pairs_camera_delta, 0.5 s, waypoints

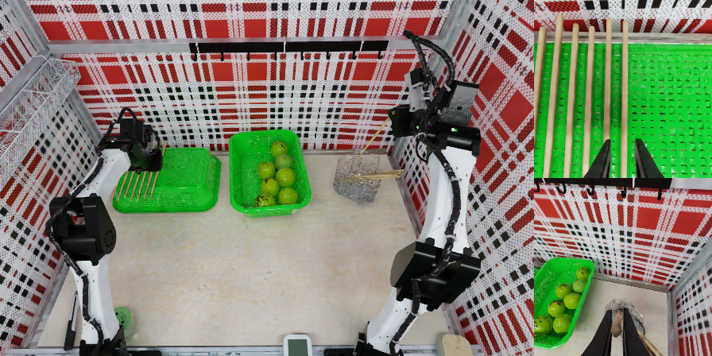R 321 -166 770, -23 -42 88, 97 -15 18, 8. L -381 -47 1032, -1 9 100, 100 -2 1, 20. Camera 903, -1 -64 -77

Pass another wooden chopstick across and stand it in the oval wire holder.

R: position x=+2 y=+30 z=+85 rotation rx=-2.8 ry=-3.4 rz=+2.6 grip=-8 | L: position x=+0 y=+4 z=+32 rotation rx=+0.0 ry=+0.2 rz=+0.2 grip=-1
